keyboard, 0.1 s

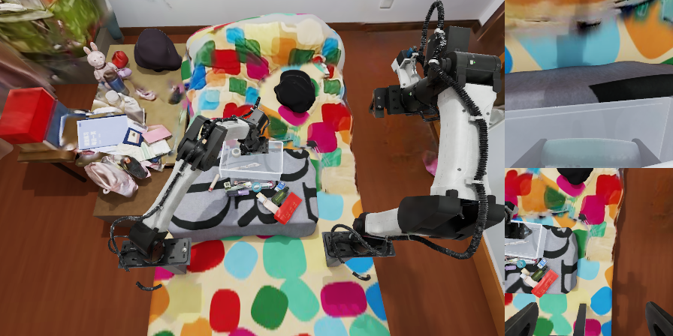R 354 522 462, -3 88 47, 100 0 6, 94. L 21 969 611, 24 96 17, 97 -23 -6, 71. Camera 996, 0 88 48, 100 0 0

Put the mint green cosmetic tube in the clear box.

L> z13
